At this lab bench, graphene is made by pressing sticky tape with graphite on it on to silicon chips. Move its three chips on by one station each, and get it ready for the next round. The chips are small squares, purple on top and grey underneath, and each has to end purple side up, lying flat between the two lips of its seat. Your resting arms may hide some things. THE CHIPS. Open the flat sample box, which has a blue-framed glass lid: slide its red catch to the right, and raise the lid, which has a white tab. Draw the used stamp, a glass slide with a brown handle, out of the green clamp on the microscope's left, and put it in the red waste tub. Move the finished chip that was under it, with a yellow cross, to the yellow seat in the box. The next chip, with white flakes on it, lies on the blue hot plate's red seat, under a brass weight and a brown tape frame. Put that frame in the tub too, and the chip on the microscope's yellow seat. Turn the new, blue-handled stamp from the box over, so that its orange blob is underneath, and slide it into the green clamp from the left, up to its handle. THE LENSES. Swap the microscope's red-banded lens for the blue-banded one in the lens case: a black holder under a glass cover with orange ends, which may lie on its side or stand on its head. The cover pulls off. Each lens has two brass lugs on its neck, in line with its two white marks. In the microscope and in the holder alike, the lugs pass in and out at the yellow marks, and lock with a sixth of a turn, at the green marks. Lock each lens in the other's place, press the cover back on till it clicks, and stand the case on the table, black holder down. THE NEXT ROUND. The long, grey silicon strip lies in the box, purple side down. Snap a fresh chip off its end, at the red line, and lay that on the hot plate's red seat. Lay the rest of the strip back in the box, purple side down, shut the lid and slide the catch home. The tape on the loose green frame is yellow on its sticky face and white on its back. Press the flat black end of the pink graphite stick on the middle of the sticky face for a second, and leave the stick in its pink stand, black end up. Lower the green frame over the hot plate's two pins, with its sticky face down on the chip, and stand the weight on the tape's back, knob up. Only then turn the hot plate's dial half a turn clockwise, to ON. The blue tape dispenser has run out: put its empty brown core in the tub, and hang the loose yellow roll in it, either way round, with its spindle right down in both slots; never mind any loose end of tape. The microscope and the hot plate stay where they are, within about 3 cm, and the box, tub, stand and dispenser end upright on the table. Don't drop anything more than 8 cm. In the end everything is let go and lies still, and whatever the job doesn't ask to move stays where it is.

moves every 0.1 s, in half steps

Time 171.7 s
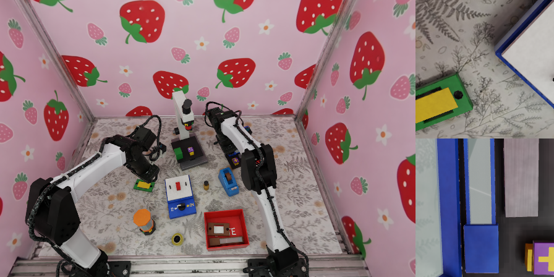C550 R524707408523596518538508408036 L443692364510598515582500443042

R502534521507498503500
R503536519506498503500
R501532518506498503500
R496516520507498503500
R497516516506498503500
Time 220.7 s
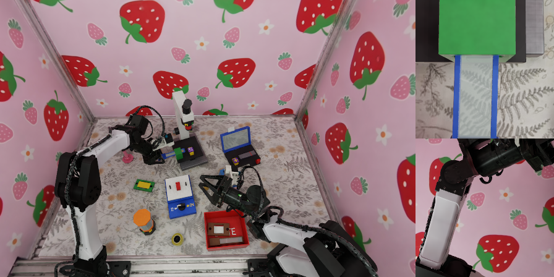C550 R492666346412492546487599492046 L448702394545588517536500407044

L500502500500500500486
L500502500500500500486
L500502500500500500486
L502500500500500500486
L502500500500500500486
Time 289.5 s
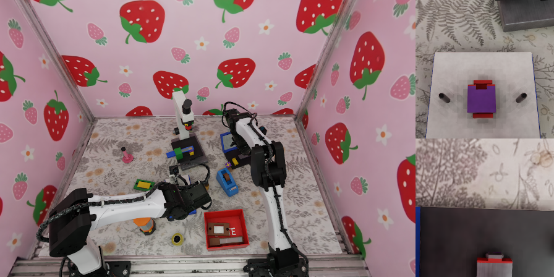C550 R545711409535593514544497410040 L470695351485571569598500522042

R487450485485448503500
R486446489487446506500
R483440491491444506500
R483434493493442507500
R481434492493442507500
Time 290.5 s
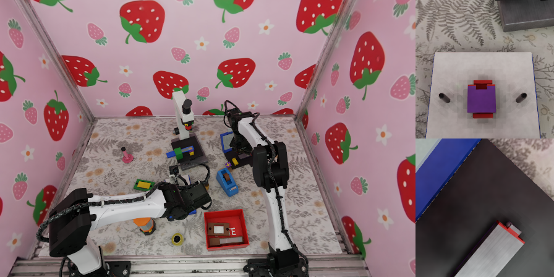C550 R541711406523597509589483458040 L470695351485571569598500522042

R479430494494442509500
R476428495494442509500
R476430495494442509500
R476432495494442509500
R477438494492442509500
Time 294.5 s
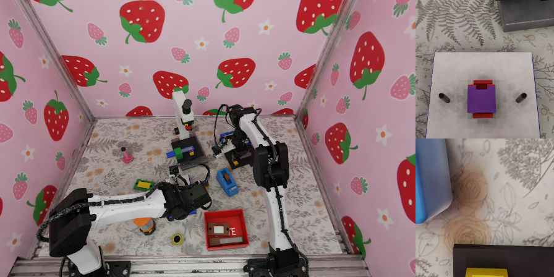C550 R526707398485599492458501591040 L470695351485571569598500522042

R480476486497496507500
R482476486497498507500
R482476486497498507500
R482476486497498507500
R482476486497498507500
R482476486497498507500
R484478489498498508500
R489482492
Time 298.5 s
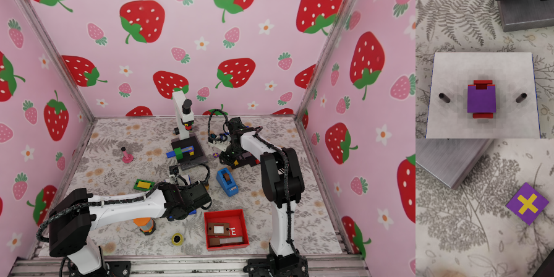C550 R515709396468592523554498584040 L470695351485571569598500522042

R482466541524562515500
R484464542524564515500
R484462542526564515500
R486462540525564517500
R486462540525564517500
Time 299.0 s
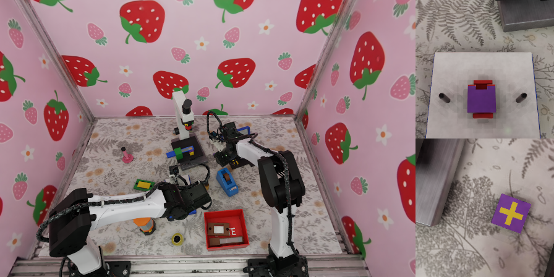C550 R512710398473590536579499561040 L470695351485571569598500522042

R486460542525564517500
R486460540525566517500
R493458537524550513500
R498458534522534510500
R504458531523522506500
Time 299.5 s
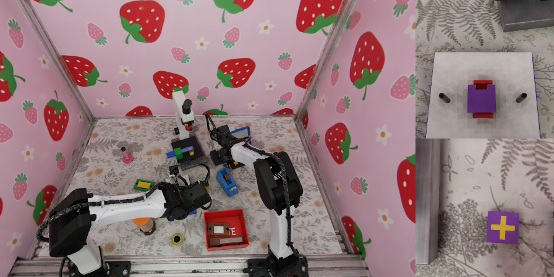C550 R510710400480587544592502538040 L470695351485571569598500522042

R503460527522514504500
R501460525520510504500
R499460524520508504500
R499458524520508504500
R499458524520508504500
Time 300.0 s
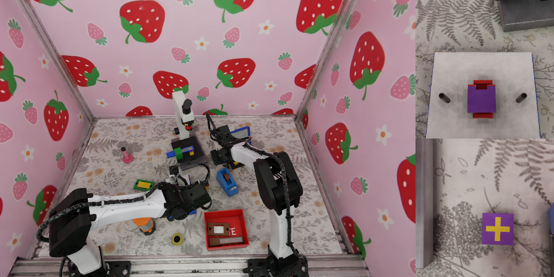C550 R510710400481587545593502536040 L470695351485571569598500522042

R499460524520506504500
R499458524520506504500
R499458524520506504500
R499458524520506504500
R499458524520506504500
R499458524520506504500
R498464522518506503500
R499476516514504501500
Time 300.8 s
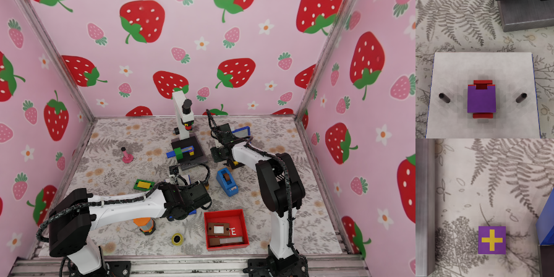C550 R510706402480584551594501534040 L470695351485571569598500522042

R498492508506502499500
hold
hold
hold
R496502499
R498504500
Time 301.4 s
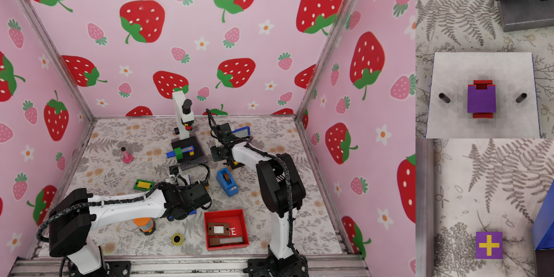C550 R510705403481583553594500533040 L470695351485571569598500522042

hold
hold
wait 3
R497520516
R496538532500502500500
R496540532
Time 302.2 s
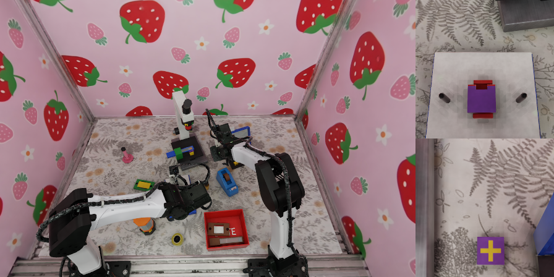C550 R509707404481582553594500534040 L470695351485571569598500522042

R493546535
R491538537
R488528540
R491526537
R495526527
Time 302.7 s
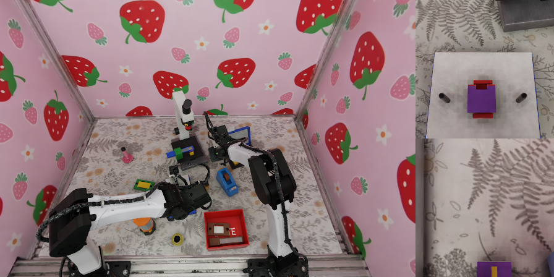C550 R508713408481583553594500534040 L470695351485571569598500522042

R495526524
R496526522
R496522520
R499522518
R499524516
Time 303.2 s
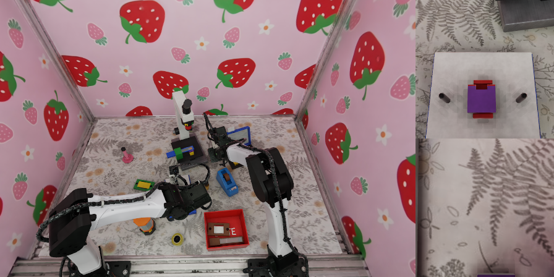C550 R507716409481582553594500534040 L470695351485571569598500522042

R499524514
R500524512
R502522511
R502520509
R503520507
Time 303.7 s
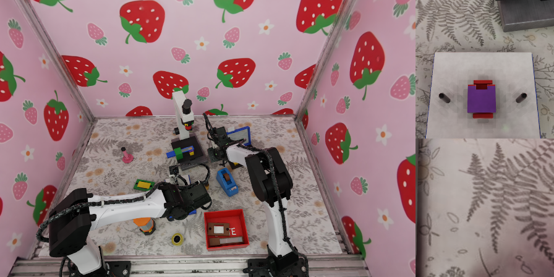C550 R507716410480582554594500534040 L470695351485571569598500522042

R503520507
R503520507
R503520507
R503520507
R503520507
R503516507
R503506507
R503500505
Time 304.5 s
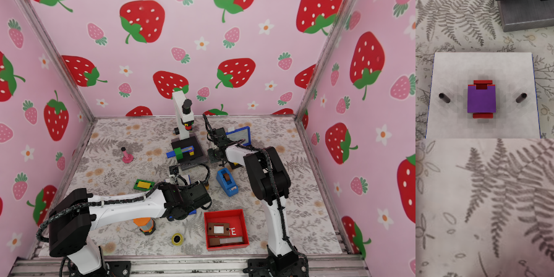C550 R507719411481583553594500533040 L470695351485571569598500522042

R504500503
R504500503
hold
hold
hold
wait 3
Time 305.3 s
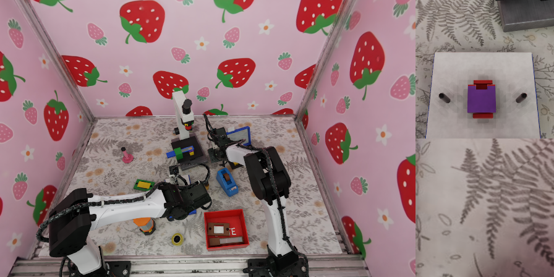C550 R507719411481583553594500533040 L470695351485571569598500522042

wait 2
R498500500500500500495
R498500500500500500495
R498500500500500500490
R498500500500500500490
R500500500500500500490
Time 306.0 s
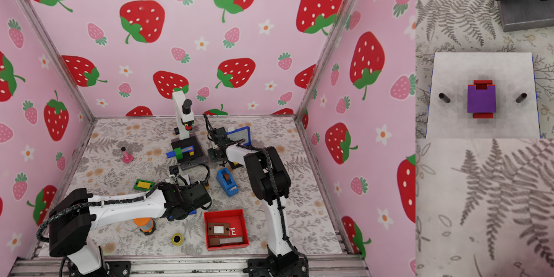C550 R507719411481582553594500533025 L470695351485571569598500522042

R500500498500500500490
R500500498500500500490
R500500498500500500490
R500500498500500500495
R500500498500500500495
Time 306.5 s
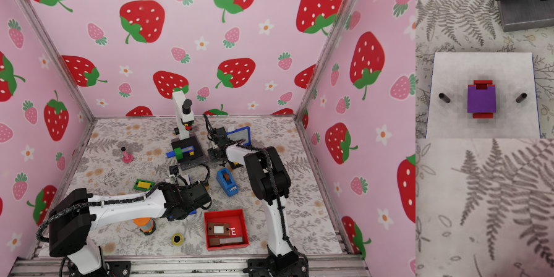C550 R507719411481582553594500533023 L470695351485571569598500522042

R498500498500500500495
R500500498500500500505
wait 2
R498476498
R500452498
R505432495
R508414491
R531412475
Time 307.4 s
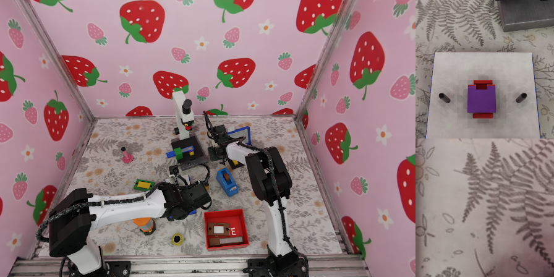C550 R508714410482583552594500533023 L470695351485571569598500522042

R552418461504498501500
R560436452
R568458442498494500500
R563472437496490499500
R557476436496488501500
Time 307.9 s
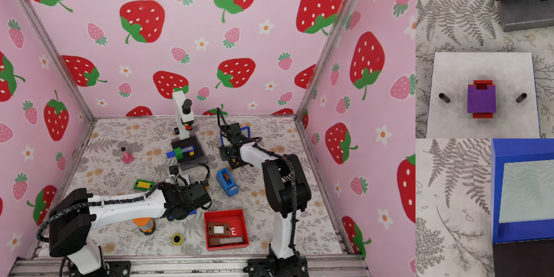C550 R519705404483582554595499532023 L470695351485571569598500522042

R538474450500490502500
R528472461502490502500
R522476461500490502500
R526480462500490502500
R523480464500492502500
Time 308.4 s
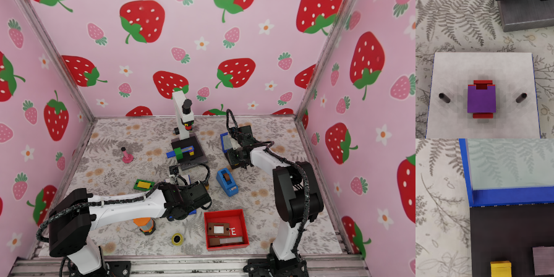C550 R528703398481582553594499534023 L470695351485571569598500522042

R519482467500492502500
R512484470500494502500
R512486472498494502500
R512488470498494502500
R514488470498494502500
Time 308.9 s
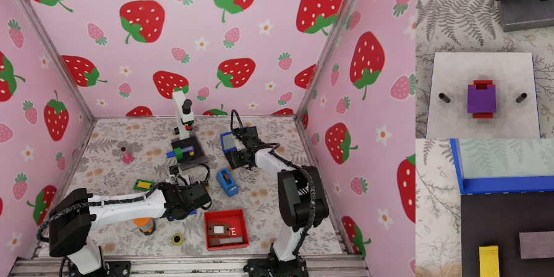C550 R531701396481582553593499535023 L470695351485571569598500522042

R512488470498494502500
R505488474
R500490478
R498492479
R498492479
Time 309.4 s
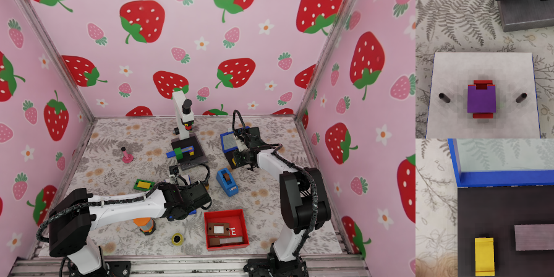C550 R533701395480582553593499536023 L470695351485571569598500522042

R497492481
R499492482
R499492485
R498494487
R500494488
R500494488
R500494488
R500494490
R500494490
R500494490
R500494490
R500494490
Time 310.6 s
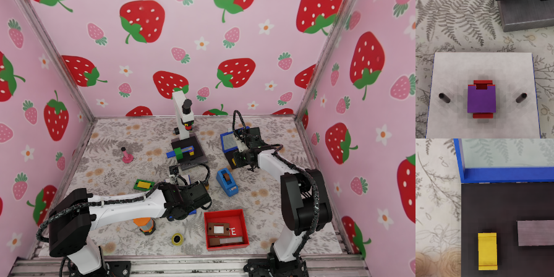C550 R533700393479583552593500537023 L470695351485571569598500522042

R500494490
R499498494
R499500496
R500504498
R500504498
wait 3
R492518509
R486534522
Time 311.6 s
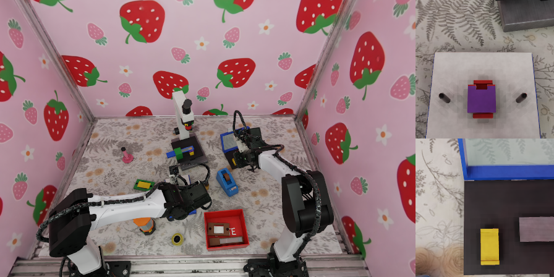C550 R533700392479582552593500538023 L470695351485571569598500522042

R482550531
R481558537
R483546535
R483530535
R483520535508500502500
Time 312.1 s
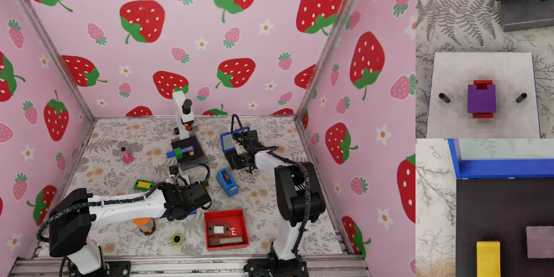C550 R532709395479584550593500538023 L470695351485571569598500522042

R483520535508500502500
R484518532506500501500
R483518527
R485516524
R485518524
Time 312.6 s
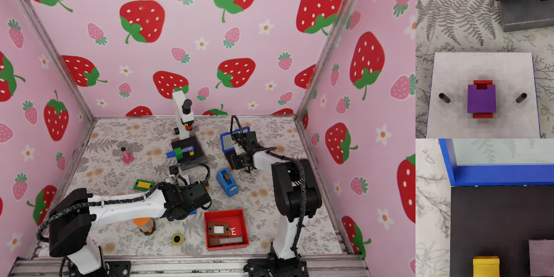C550 R531712398479583551593500538023 L470695351485571569598500522042

R486520522
R484518517
R485514513
R488510512
R488510512
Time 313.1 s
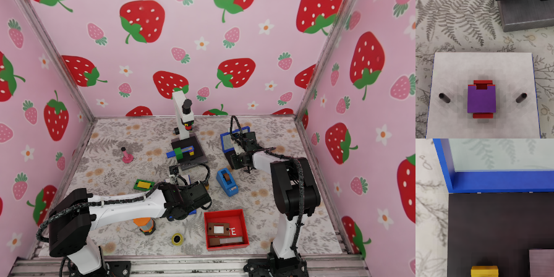C550 R531713399479583552593500538023 L470695351485571569598500522042

R488512510
R486512510
R488512510
R488512510
R488512510
R488512510
R486512510
R488508508
R493504507
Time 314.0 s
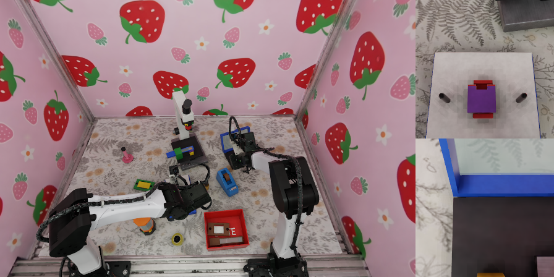C550 R530714399478582552592500539023 L470695351485571569598500522042

R497504506
R497504506
R497504506
R497504506
R499504504
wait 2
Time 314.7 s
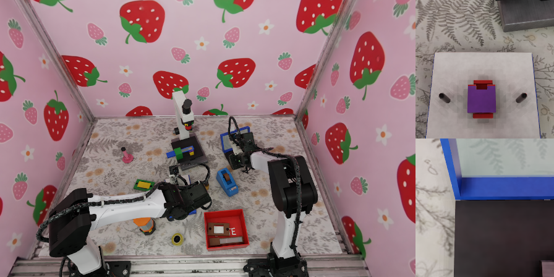C550 R529715400478582552592500538023 L470695351485571569598500522042

hold
R502498502500500500519
R500498500500500500519
R500498500500500500512
hold
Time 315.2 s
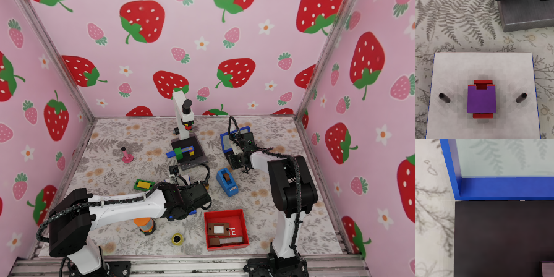C550 R529715400478582552592500538041 L470695351485571569598500522042

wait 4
R504478499
R509458496
R514440480
R519424467
R522414457
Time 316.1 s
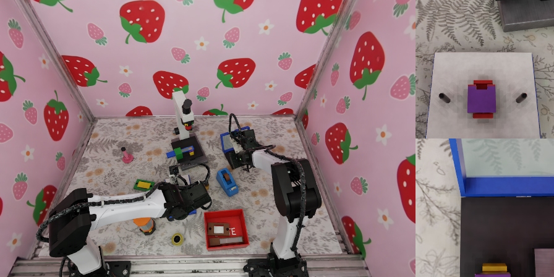C550 R530707398478582552592500538041 L470695351485571569598500522042

R524420450
R523458455
R521490463494500499500
R517510473492500498500
R515512476492500498500
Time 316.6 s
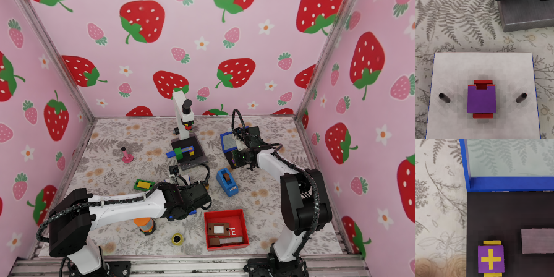C550 R531699394478582554593500538041 L470695351485571569598500522042

R512506482
R511504486
R510502488
R510502488
R510502488
R510502488
R510502488
R510502488
R510502488
R510500490
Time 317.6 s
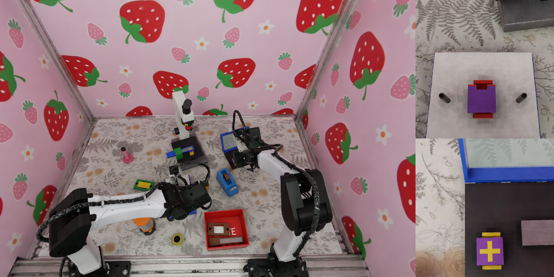C550 R532700393479583552593501537041 L470695351485571569598500522042

R505496493
R500492498
R498494498
R498494498
R498494498
R498494498
R498494498
R498494500
R498496500
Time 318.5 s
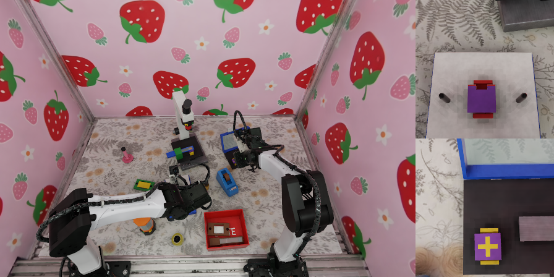C550 R533700392478583552593501538041 L470695351485571569598500522042

hold
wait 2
R498494510502486492500
R496490520503474484500
R496484532504464478508
R494484542505458476508
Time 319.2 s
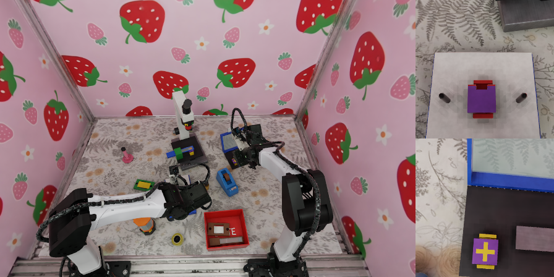C550 R532697395478583552587493548047 L470695351485571569598500522042

R494496540503454474508
R496504532499454473500
R494504529499452473506
R494502531499452473500
R494500531499452471506
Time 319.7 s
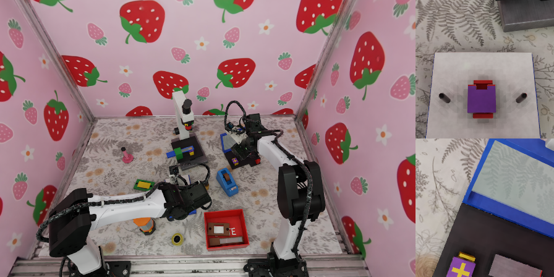C550 R531693402477584549569479569057 L470695351485571569598500522042

R494504531497452471500
R494506529497452471506
R497508528497452471500
R497508526497454473506
R497508526495454473500
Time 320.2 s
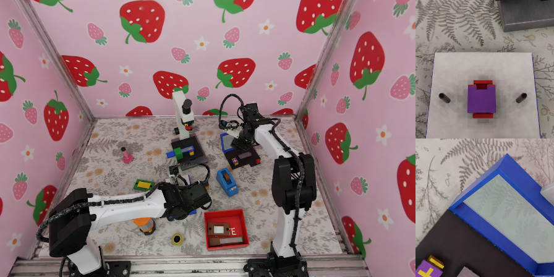C550 R530690409477586545542467585067 L470695351485571569598500522042

R495508526495452471506
R493512525495452471500
R494514521495452471500
R496516522494452468500
R496516522494454468500
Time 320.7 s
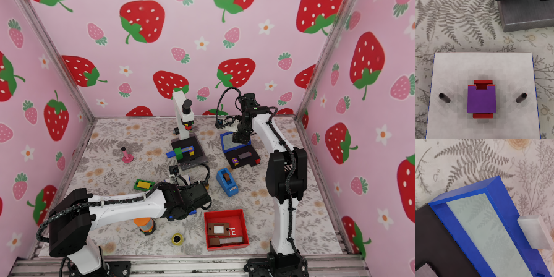C550 R529686416478588542511460591071 L470695351485571569598500522042

R496516522494454468500
R498524508493466474500
R501526504492468476500
R502528502490472476500
R498524512492472478500
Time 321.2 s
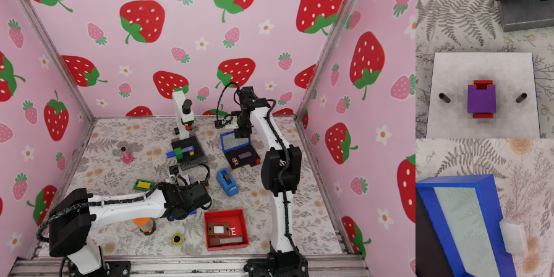C550 R529684421481590539487458590071 L470695351485571569598500522042

R498526508493480482500
R498530502491480482500
R496528501491480482500
R494524509493478482500
R493528507491478482500
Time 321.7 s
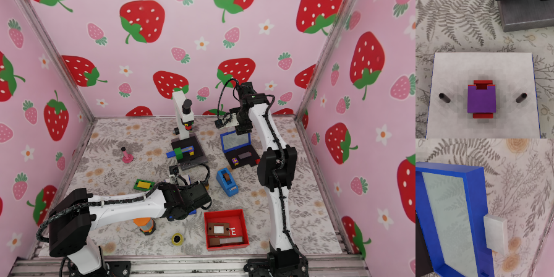C550 R530682424483590539473457586071 L470695351485571569598500522042

R494532499489482484500
R494538491488488488500
R495540485485494491500
R494538487487496493500
R494534491489498494500
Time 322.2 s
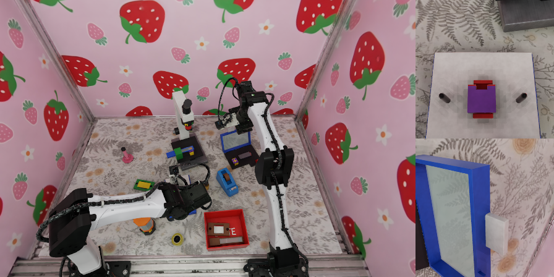C550 R530682424484592537466460585071 L470695351485571569598500522042

R493532495491498494500
R493532497493498495500
R493532497493498495500
R493534497493500495500
R492530498493500495500
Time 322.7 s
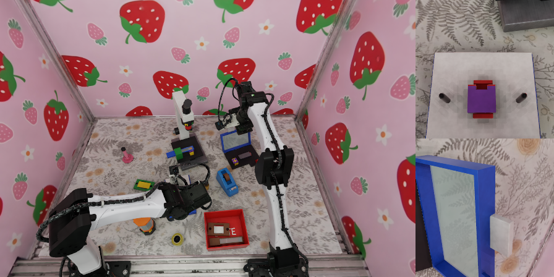C550 R530683424485592536466461586071 L470695351485571569598500522042

R492528498495500495500
R490524500495498495500
R490526498495498495500
R490526498495498495500
R490528498494500497500
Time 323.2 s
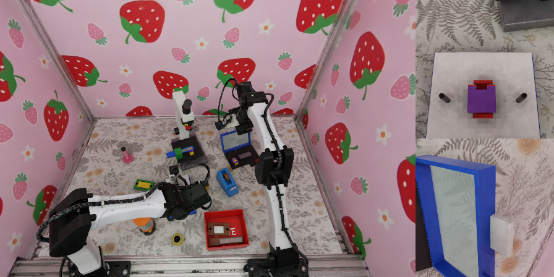C550 R530683424485592536466461586071 L470695351485571569598500522042

R492528498494500497500
R492526498495500495500
R492520500
R492518500
R492518500
R490518500
R490518500
R490518500
R492518500
R492518500
R492518500
R492518500
R492518500
R492518500
R488542510
R484566519
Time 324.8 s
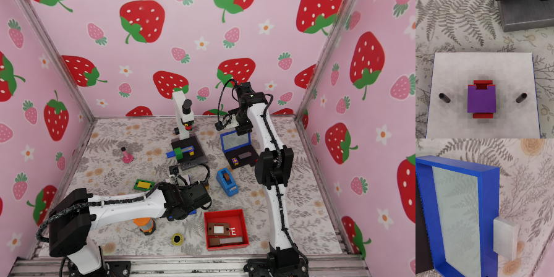C550 R530685424485592535466462586071 L470695351485571569598500522042

R481586525
R481596527
R480598531
R480598531
R493580507
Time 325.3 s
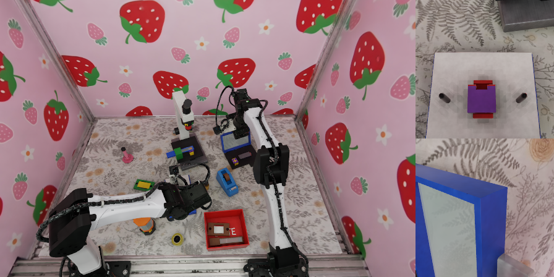C550 R528696428485592535465462586071 L470695351485571569598500522042

R505562483
R515532456
R521482445500502498500
R525476425493500497500
R529484424489500494500
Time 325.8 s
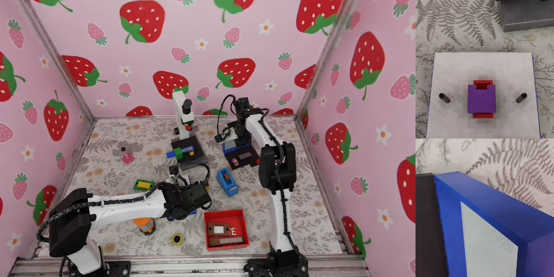C550 R530700420486593534465463586072 L470695351485571569598500522042

R531496424487500493500
R533504421485500493500
R534512419481502492500
R536518419480502490500
R535530421480502490500
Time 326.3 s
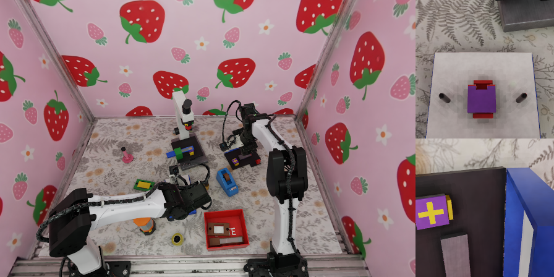C550 R536699406488595528464469588072 L470695351485571569598500522042

R536540419478500490500
R535554425480500490500
R531562435485500491500
R525558452491500492500
R520546469497500495500
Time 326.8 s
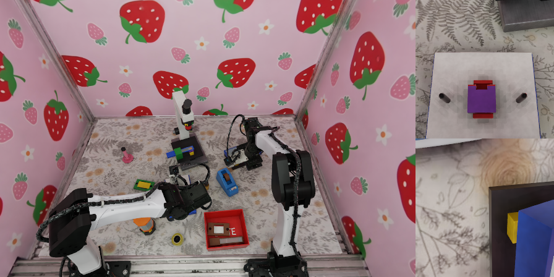C550 R541709391491598517463480591072 L470695351485571569598500522042

R512530490
R511522496
R508516500
R509516498
R507516497
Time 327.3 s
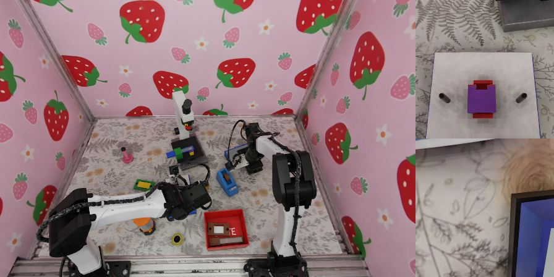C550 R542714390491598519463479590072 L470695351485571569598500522042

R507518495
R507514495
R507510495
R505508493
R505508493495502495500
